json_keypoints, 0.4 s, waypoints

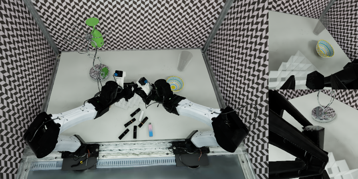R 284 -20 162, 51 74 -43, 82 -57 0, 19. L 298 7 200, 65 -69 -32, -48 -70 52, 49. Camera -155 16 933, 50 -2 -86, -3 -100 0
{"right": {"points": [222.1, -109.4, 213.8, 267.5, -9.4, 161.8, 299.5, -31.5, 161.8]}, "left": {"points": [219.7, 89.6, 238.2, 281.6, -17.0, 218.3, 314.9, 31.4, 182.2]}}

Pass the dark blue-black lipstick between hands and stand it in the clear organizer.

{"right": {"points": [221.4, -110.0, 212.5, 271.5, -13.5, 159.9, 293.8, -28.9, 159.9]}, "left": {"points": [217.7, 88.8, 238.0, 279.5, -18.2, 219.2, 313.4, 30.6, 182.5]}}
